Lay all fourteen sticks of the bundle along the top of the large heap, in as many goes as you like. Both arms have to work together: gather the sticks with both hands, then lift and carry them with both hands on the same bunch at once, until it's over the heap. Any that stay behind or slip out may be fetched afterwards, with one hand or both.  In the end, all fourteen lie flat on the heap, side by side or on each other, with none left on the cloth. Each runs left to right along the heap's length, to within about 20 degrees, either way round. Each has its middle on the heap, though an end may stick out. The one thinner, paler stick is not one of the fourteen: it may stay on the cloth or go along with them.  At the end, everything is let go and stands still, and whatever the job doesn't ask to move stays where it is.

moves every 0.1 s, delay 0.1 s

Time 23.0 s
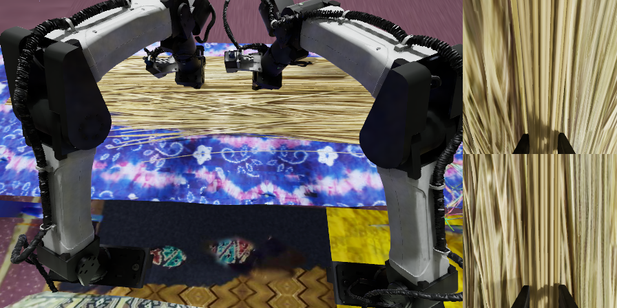C565 R512622362467591525507476597024 L472623364503597523506477597024

R497496497 L497499498
R498496498 L497499498
R498496498 L497499497
R498496498 L497499497
R498496498 L497500497
R498496498 L498500497
R498497498 L498500497
R498497498 L498500497
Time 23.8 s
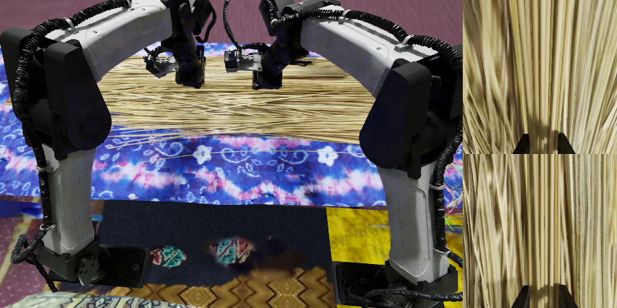C565 R512622362467591525507476597024 L472622364503597523506476597024

R498497499 L498500497
R498498499 L498500498
R498498499 L498500498
R498498499 L498501498
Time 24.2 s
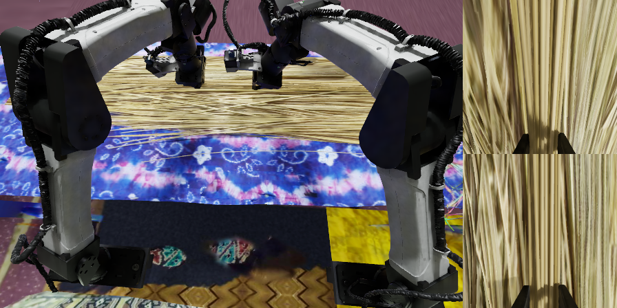C565 R512621361467591524508477597024 L472622364502597524507476597024

R499498500
R499498500
R499498500
R498498500
R498498500
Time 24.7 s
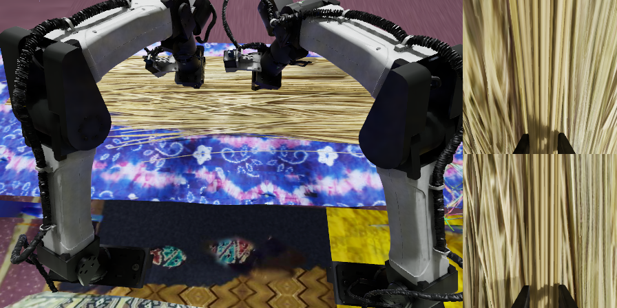C565 R512621361467591524508478597024 L472622364502597524507476597024

R498499500
hold
hold
hold
R500499501501500501524 L501501500499500499525
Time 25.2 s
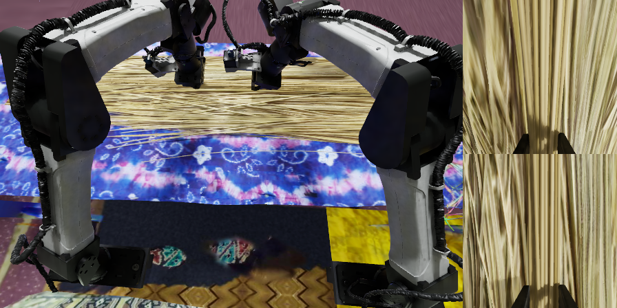C565 R512621361467591523508478597024 L471622364501597524507476597024

R500500500501500501524 L501501500499500499525
R500500500500500500521 L501501500499500499521
R503501501 L504500500
R505500502502501497500 L504499500499499497500
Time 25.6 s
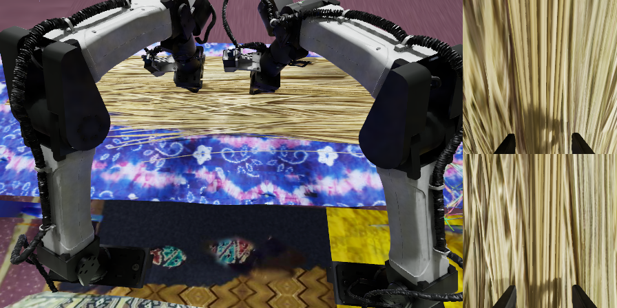C565 R511621360464591522507479598047 L470622364500597524508476597047

R505500502502501497500 L504499500499499497500
R505491501502501497500 L504490498499499497500
R505483499502501497500 L504481497499499497500
R505468494502501497500 L504467491499499497500
R504453490502501498500 L504453486500499497500
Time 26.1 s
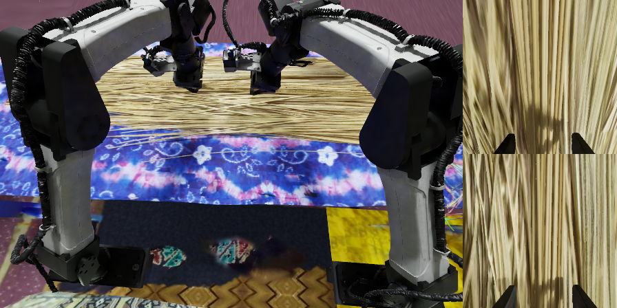C565 R511620359464591521507481598047 L470621364499597524508476597047

R503445483503501498500 L504447476500499497500
R501446474503501498500 L504439467500499497500
R501459470501502497500 L504441466502499496500
R501474471499502496500 L505449466501499496500
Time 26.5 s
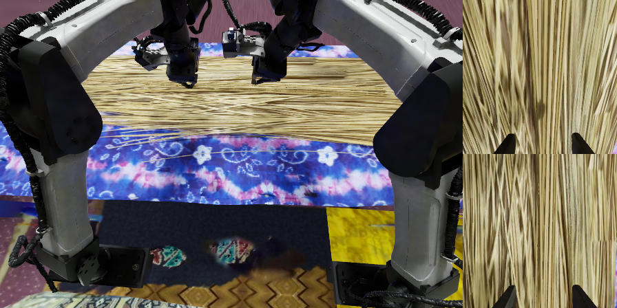C565 R510601353461589525506476597047 L468609359499597523507477597047

R505496481497503495500 L507468473
R508510490496504494500 L507485479
R509515497497504494500 L507494485497500499500
R508511499498504495500 L507494487
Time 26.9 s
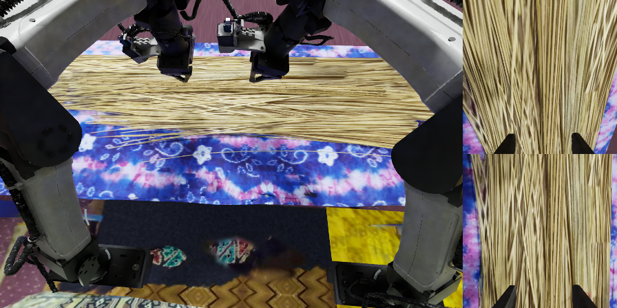C565 R509597349461589523506477597047 L468603355500597525507475597047

R507509501499504495500 L507493489
R507508501500504495500 L508492489
R506507501500503496500 L507492491
R504506500500502497500 L505492494
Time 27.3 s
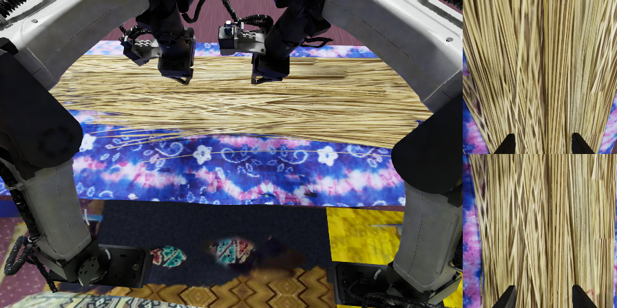C565 R511600348465591523508478597047 L469603353500597523508477597047

L502492497
L501493499
R499498501 L501496500
R499498501 L502499501
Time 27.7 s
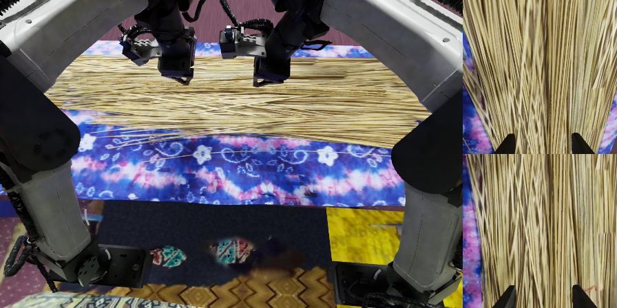C565 R511600348467591523508478597047 L470601352500597523507477597047

R499498501
R499498501
R499498501
R499498501
